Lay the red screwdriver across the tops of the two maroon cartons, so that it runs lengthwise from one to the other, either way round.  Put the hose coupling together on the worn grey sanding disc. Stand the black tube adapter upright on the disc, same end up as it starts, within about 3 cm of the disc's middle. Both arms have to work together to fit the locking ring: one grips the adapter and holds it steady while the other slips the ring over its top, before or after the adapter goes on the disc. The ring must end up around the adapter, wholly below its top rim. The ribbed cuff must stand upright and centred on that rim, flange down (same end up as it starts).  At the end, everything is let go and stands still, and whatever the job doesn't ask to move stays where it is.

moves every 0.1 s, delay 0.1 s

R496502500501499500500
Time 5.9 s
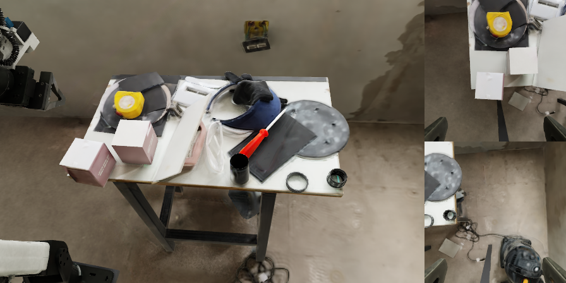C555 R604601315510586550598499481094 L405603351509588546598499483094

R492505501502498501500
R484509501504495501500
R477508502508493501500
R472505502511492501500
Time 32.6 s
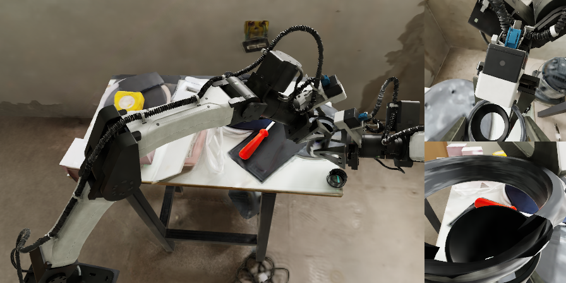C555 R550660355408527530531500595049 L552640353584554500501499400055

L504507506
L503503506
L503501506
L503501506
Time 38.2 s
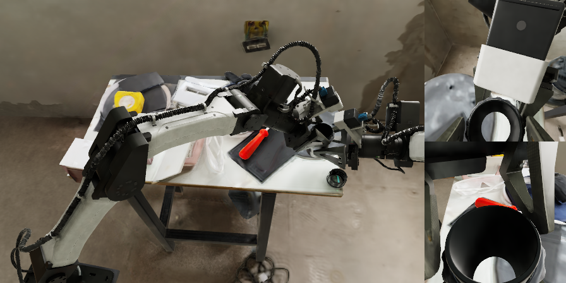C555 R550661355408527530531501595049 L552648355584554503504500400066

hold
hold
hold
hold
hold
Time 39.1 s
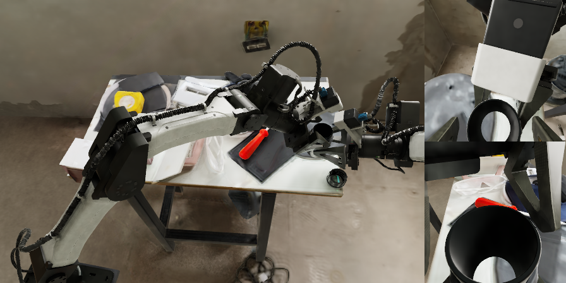C555 R550661355408527530531501595049 L552649354584554502503500400072

R500500502500501500490 L472491498
R501500504500502500490 L471475502502499496500
R502499508500505500490 L468468506503496496500
R503500511500507500490 L466467510503492497500
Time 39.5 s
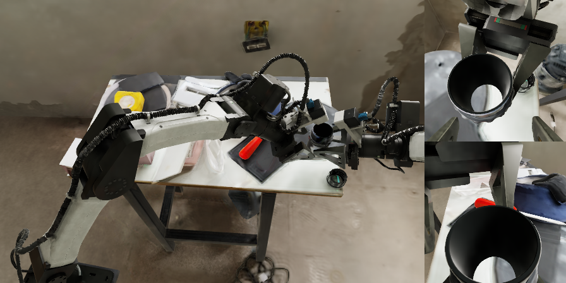C555 R550660355408527530531501595049 L543655352580560500503496400072

R505501514500509499490 L464473514502487501500
R507500518501511499490 L463481518502481505500
R508499522501513498490 L463488522501477508500
R508499524501514498490 L460496522498474511500
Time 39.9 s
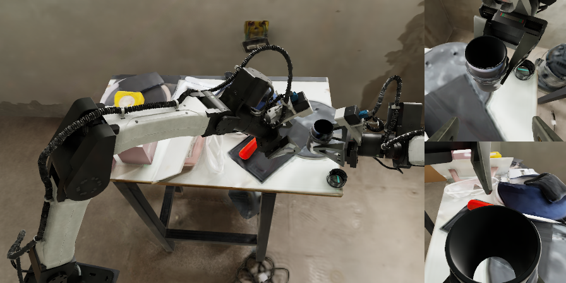C555 R551660358410526536537501593049 L534650353578562507511497401072

R509499528501516498490 L460501523496472513500
R510499530501518499490 L460504523495471514500
R511500533500521499490 L463505522494470514495
R511500537500523499490 L465504522494470514495
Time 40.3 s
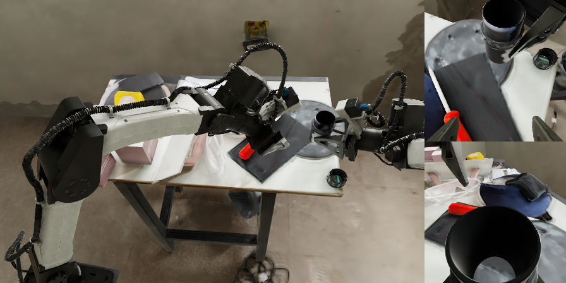C555 R554660365416527547549501587049 L526652358568571520531497405071

R512499540501524499490 L470500523494470513491
R513498542502525499490 L474500524495470512494
R515498544503526500490 L476509522494471513492
R516495546504526499490 L475524519491472515495
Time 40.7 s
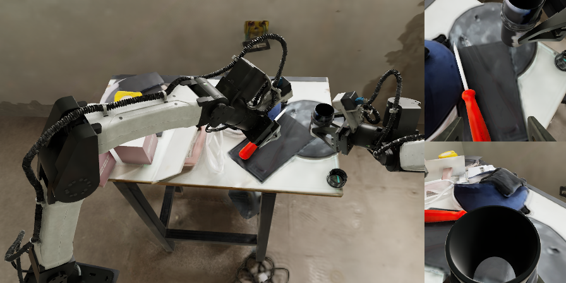C555 R555662373426529561564504576049 L521649363556577530552496414062

R513499544506522499490 L475532514491475515493
R511500539507518499490 L476530511492478514500
R508502533507514499490 L478522509494482512500
R507500526507512499490 L483514509496485509500
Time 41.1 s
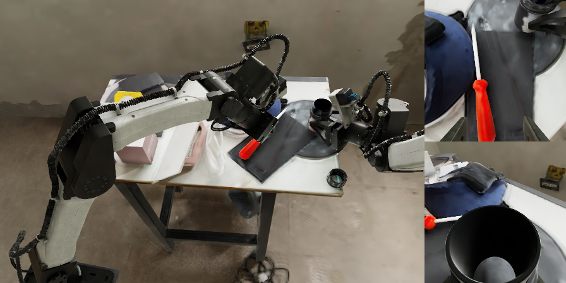C555 R557668381437532571576505565049 L518654366542585533566496425055

R506495522508509499490 L485511507498488507500
R505491520509507499490 L485512506498489507500
R504492519509506499490 L486513506498490507500
R504495517508505499490 L488513507499491506500
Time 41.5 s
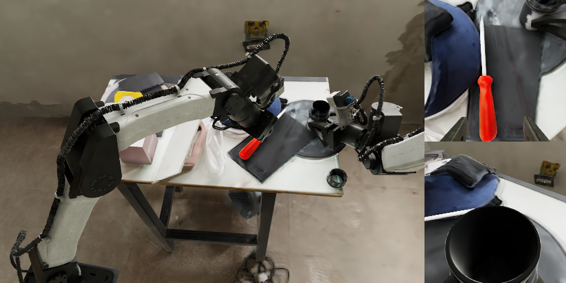C555 R558671383440531574579505562049 L517655367537587533571496430055

R503495515507505499490 L488513507499492506500
R503498513505505499490 L488512506499492506500
R503501512505505499490 L489511506500493505500
R503501511504505499490 L489510506500493505500
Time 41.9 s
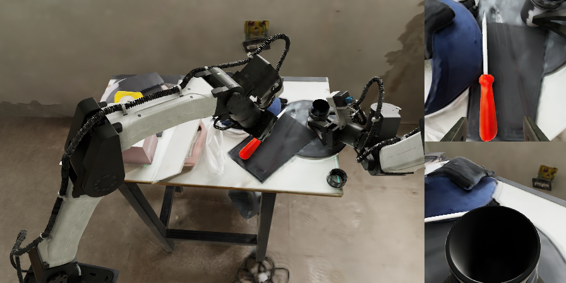C555 R558671385440529575579503562049 L517656367536588533573496432055

R503501510503505499490 L489510506500494505500
R503501509502505499490 L491510505500495504500
R503501509502505499490 L493507504500496503500
R504501509502505499490 L496503504
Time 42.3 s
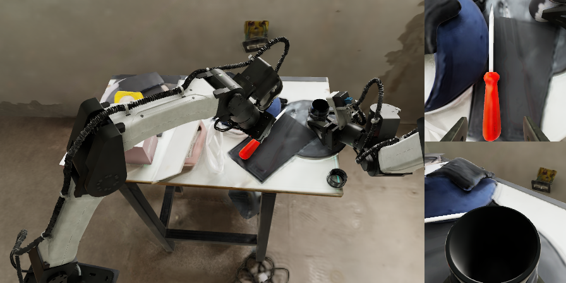C555 R558672385440528575579502562049 L515658368531589534576498435055

R503501509501505499490 L497500503
R503501507501504499490 L499499502
R503501505500503500490
R503501503
